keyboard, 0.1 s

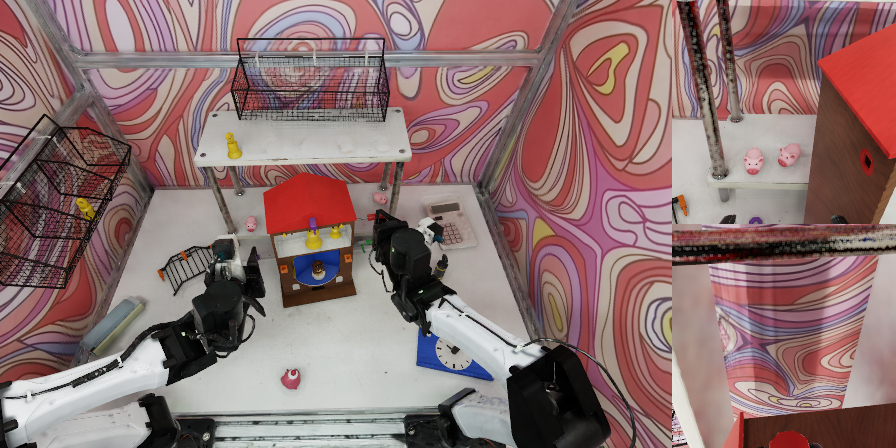R 97 611 514, -19 14 97, 3 99 -13, 14. L -195 604 409, -3 13 99, 100 -3 4, 38. Camera 873, 0 78 63, 100 1 0

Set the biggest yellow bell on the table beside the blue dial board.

R> x3 L> d22 f9 i1 e4
